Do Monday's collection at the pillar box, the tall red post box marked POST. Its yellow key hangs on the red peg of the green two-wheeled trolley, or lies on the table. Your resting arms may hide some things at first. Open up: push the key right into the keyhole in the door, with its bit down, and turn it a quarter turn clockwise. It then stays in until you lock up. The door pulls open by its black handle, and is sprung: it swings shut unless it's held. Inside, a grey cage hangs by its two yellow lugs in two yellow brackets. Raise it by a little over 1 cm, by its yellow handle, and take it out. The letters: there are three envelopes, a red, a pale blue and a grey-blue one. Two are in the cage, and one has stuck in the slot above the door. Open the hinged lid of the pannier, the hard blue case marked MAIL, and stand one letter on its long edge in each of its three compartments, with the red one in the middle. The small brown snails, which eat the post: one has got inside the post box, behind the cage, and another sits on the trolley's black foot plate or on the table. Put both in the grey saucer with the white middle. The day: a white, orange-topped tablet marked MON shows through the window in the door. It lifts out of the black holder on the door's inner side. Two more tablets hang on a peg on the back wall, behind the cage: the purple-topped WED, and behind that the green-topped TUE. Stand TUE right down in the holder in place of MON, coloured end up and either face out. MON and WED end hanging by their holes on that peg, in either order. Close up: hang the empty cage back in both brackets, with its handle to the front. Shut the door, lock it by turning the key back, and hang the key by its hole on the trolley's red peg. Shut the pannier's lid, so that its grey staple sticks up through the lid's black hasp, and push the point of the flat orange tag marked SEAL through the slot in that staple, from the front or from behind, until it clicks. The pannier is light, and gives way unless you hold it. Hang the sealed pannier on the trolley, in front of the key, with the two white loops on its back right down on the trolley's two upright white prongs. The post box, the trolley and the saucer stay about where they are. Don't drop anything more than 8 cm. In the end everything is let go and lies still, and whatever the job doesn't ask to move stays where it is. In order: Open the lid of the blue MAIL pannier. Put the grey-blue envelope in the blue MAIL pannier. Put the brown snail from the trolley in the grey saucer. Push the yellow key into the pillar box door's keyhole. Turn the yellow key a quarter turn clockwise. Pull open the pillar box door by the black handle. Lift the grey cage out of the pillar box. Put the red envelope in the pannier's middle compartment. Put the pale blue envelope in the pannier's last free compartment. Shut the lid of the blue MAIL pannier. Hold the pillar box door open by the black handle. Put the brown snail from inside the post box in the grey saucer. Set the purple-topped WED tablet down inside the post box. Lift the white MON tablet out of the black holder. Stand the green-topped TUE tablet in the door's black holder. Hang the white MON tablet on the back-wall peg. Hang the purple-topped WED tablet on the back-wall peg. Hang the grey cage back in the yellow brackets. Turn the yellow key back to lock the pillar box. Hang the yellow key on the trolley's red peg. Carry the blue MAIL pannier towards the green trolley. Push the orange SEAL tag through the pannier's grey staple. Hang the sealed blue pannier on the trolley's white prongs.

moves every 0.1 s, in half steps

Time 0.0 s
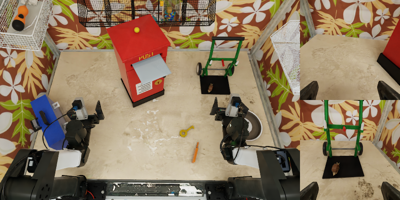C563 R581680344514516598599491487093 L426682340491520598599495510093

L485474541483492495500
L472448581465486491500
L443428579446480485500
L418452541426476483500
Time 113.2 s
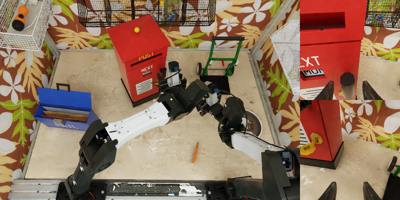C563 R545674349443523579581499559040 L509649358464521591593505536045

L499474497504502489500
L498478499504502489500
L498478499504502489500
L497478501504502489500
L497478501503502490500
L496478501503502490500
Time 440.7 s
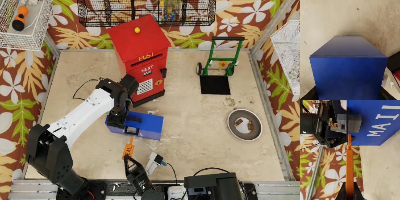C563 R473680281442503581505600500008 L464685320492600501516501599072

R492474491501490509493
R493474489501490509493
R492476491501490509493
R492476491501490509493
R492476491501490509493
R493476489501490509493
R492476491501490509493
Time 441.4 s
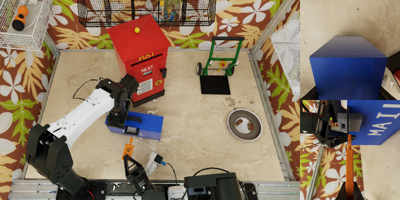C563 R473680281441503581505600500008 L464685320492600501516501599072

R494476492501492509493
R496476492502492507493
R495476494502494507493
R495476494502494507493
R495476494502494507493
R495476494502494507493
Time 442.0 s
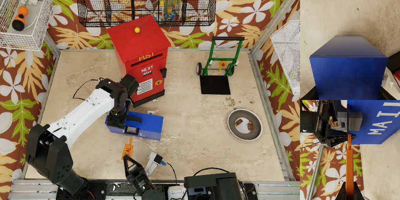C563 R472680281441502580504600500008 L464685320492600501516501599072

R495476494501494509493
R497478495502494507493
R499486496501496504493
R499492497
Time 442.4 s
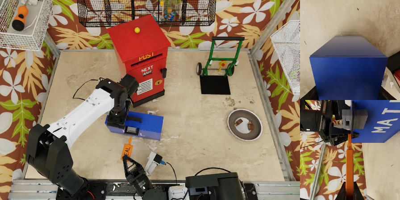C563 R472678280439501579502600501008 L464685320492600501516501599072

R499492497
R499494497
R499494497
R499494504
R498494512
R499494516501500503493
R500494519
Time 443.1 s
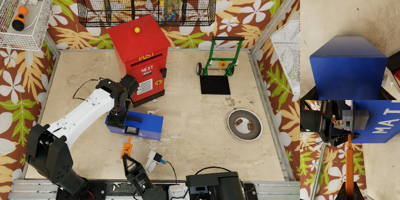C563 R472678282439501579502600501008 L464685320492600501516501599072

R500494515
R500496513
R500496513
R500496513
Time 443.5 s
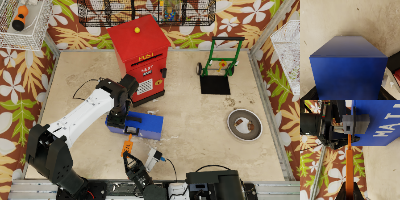C563 R472678284440500580502600501008 L464685320492600501516501599072

R499496508
R499494502
R500494500
R500494500
